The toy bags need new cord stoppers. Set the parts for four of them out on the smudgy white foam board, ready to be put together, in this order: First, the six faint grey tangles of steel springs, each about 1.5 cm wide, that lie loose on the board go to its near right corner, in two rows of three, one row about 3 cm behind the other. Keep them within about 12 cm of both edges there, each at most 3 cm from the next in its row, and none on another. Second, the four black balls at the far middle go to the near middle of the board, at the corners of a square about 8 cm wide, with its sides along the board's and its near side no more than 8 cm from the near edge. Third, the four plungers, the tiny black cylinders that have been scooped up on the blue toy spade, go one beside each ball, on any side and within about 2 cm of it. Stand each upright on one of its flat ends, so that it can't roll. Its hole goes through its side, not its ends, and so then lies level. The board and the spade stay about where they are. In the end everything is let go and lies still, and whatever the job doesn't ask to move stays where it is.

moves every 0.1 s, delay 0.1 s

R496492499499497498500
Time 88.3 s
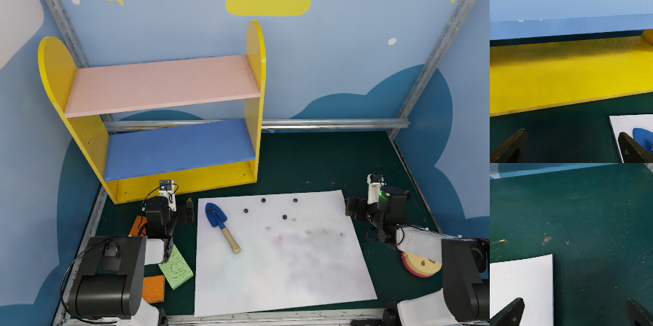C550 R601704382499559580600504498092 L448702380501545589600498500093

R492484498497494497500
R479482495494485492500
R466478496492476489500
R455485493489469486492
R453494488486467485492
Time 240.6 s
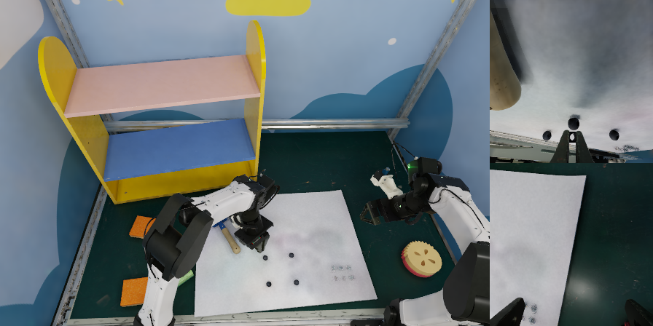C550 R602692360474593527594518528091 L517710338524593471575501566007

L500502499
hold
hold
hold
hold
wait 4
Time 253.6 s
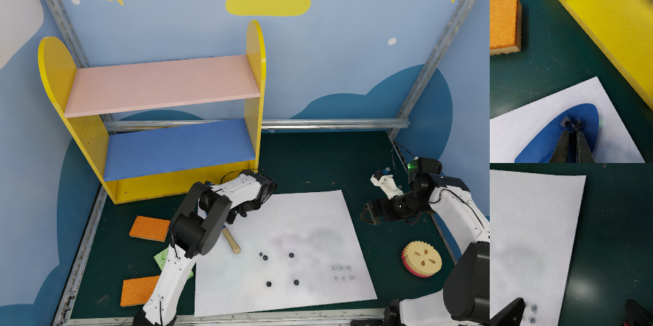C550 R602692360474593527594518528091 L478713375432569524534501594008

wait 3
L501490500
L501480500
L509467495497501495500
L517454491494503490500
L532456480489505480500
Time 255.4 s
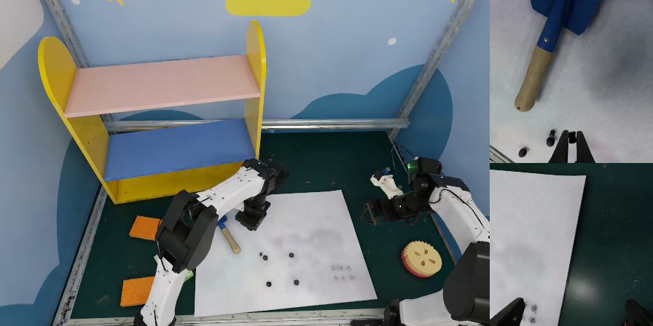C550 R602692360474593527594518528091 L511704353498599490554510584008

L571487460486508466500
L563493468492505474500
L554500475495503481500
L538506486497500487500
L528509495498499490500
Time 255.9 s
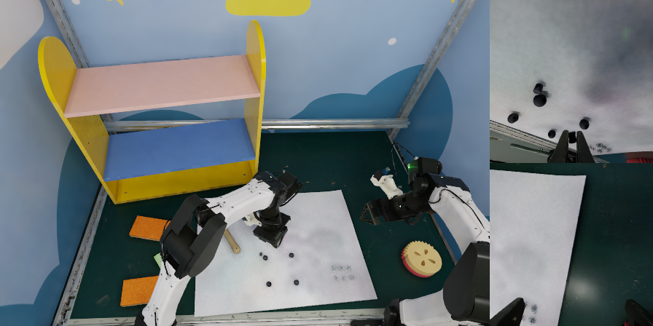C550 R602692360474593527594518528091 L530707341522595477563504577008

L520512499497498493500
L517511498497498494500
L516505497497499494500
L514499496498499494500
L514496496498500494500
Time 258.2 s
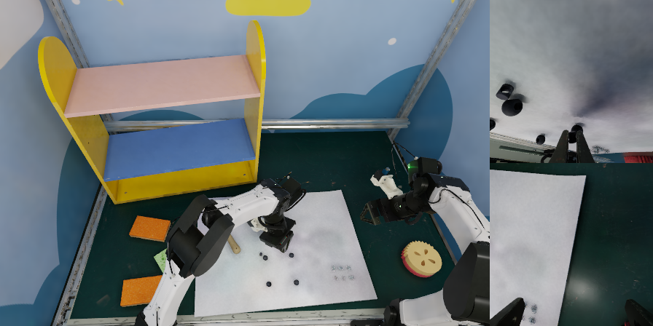C550 R602692360474593527594518528091 L535712340527593475563502578008

L505497501
L503498501
L502498501
L502498501
L502498501
L502498501
L502498501
L501499501
L502498501
L501499501
L501499501
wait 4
L501501500
L502503500
L502505500
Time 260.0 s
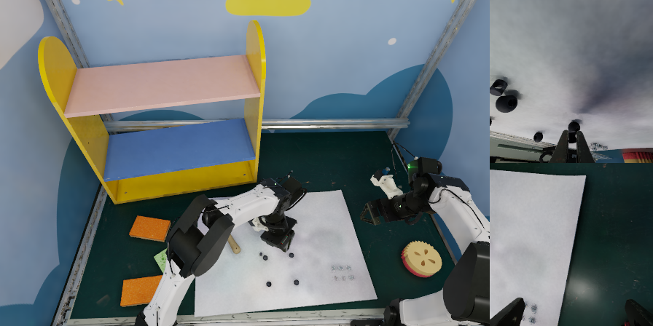C550 R602692360474593527594518528091 L536711340529592475563501578008

L502507500
L501508499
L501507499
L500507498
L499508498
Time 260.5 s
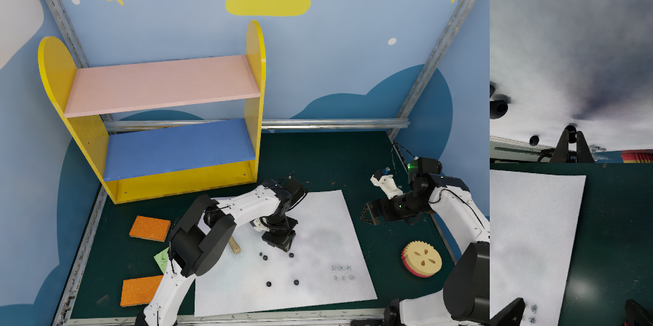C550 R602692360474593527594518528091 L537713340530592476563500578008

L498508497
L498509497
L497508496
L496507496
L496506496
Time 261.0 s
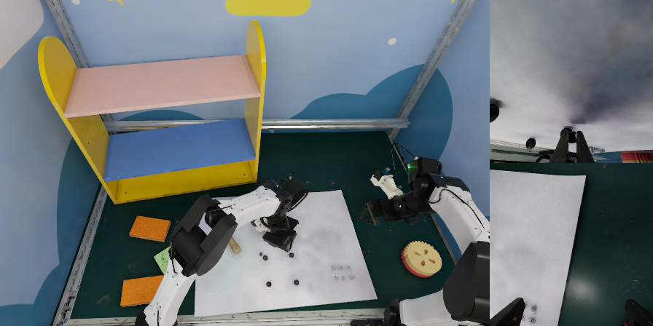C550 R602692360474593527594518528091 L538713341530592477563499578008

L495506495
L495506495
L495506496
L495506495
L495506495
L495506495
L495506495
L495506495
L496504496
L498502498
hold
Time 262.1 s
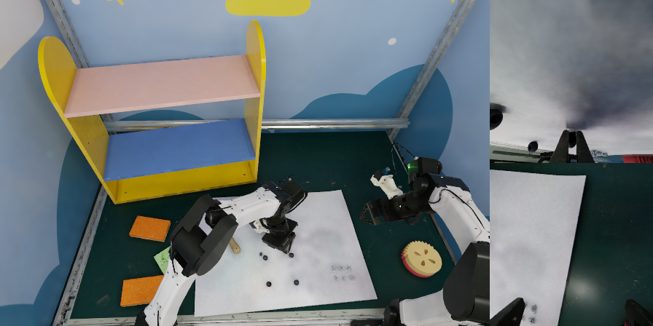C550 R602692360474593527594518528091 L537715340529592476563501578008

hold
hold
L499501499500500500522
L499501499500500500522
L500500500500500500512
hold
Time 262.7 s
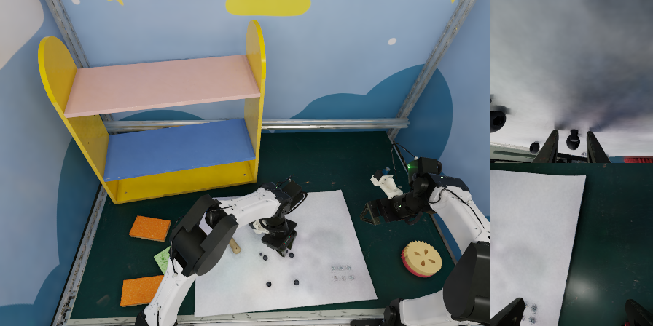C550 R602692360474593527594518528091 L537715340529592475563502578029

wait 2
L499490503
L497481505
L490468509506502503500
L484455514511504507500
L471453520520508513500
L458454525527510517500
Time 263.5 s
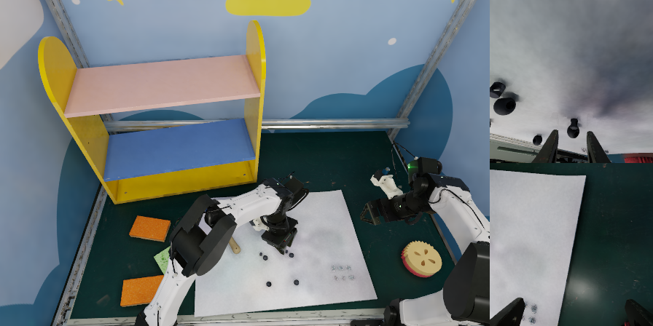C550 R602692360474593527594518528091 L536711341525594477564502577029

L446462528531512520500
L442469531533513522500
L438478531533514525500
L437483533533514526500
L439482537535514525500
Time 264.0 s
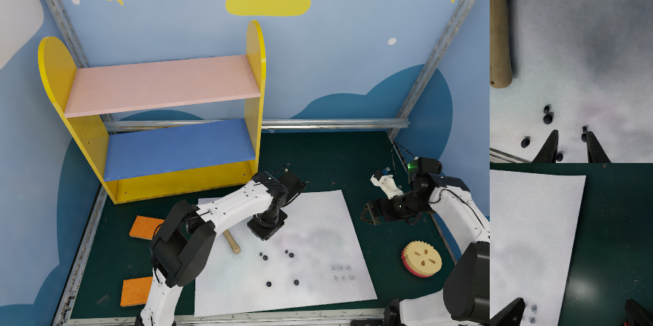C550 R602692360474593527594518528091 L519702348502600505574495567029

L442479541536514523500
L445475544538514522500
L446473546539514522500
L446472548539513522500
L447470549540513522500
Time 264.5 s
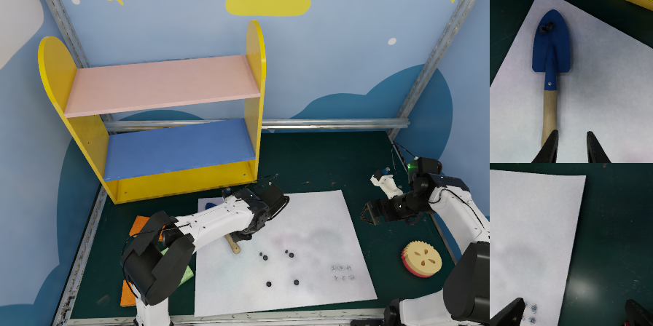C550 R602692360474593527594518528091 L498702355479590539587498550029

L449470550535510518500
L450470549529507514500
L462476546523504509500
L472484539517503506500
L486492530513502504500
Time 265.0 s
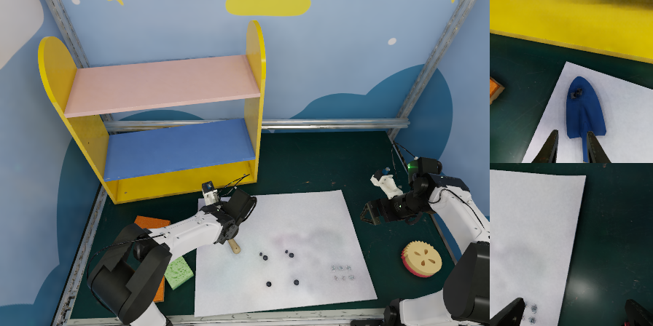C550 R602692360474593527594518528091 L478702365471573562592502540029

L492496524511501503500
L496498519510500502500
L495500515508499503500
L494495513507498502500
L494490512507498502500
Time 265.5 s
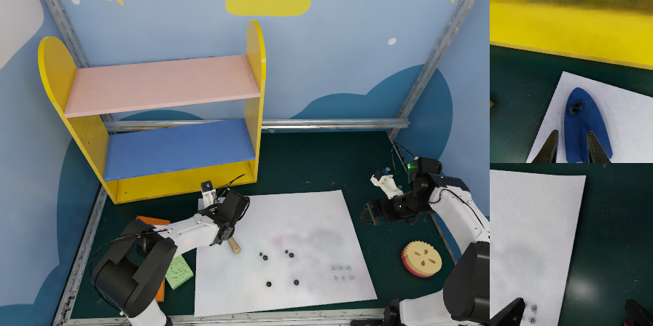C550 R602692360474593527594518528091 L477705370472570566593502537029

L493488511507498502500
L492489510506497502500
L492489509506497502500
L492489508506497502500
L492489508506497502500
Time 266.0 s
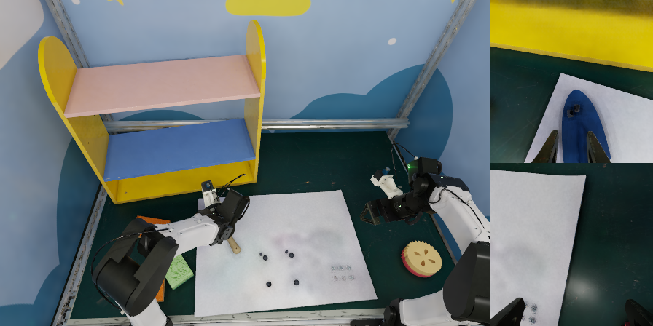C550 R602692360474593527594518528091 L477705371473569567593501537029

L492489508506497502500
L492489508506497502500
L492489508506497502500
L493490508505498503500
L494491506504498502500
L497493504503499502500
L498494502
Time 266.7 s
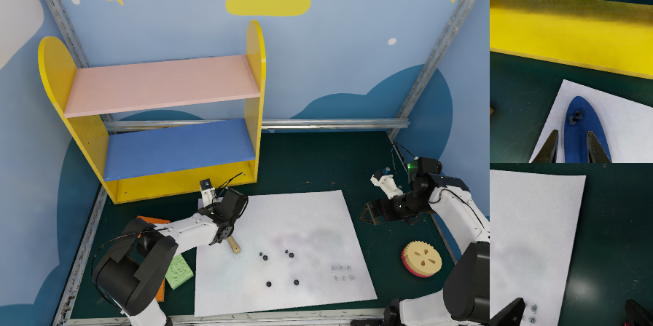C550 R602692360474593527594518528091 L476704372471567569592501538029

L498495502
L499495502
L499496502
L499496501
L499496501
L499496501
L499496501
L499496501
L499496501
L500497501
